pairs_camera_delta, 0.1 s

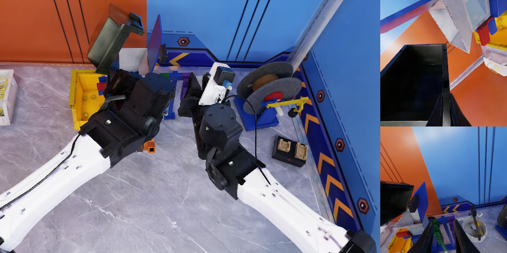R 19 -110 660, -13 -85 51, 92 9 39, 31. L -172 -119 641, -46 -67 58, -60 72 35, 10. Camera 847, 14 -50 -85

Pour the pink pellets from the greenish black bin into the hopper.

R: rotation rx=-0.1 ry=+0.0 rz=+0.0 grip=+1 | L: position x=-1 y=+1 z=+0 rotation rx=-0.3 ry=-0.3 rz=-0.1 grip=-10
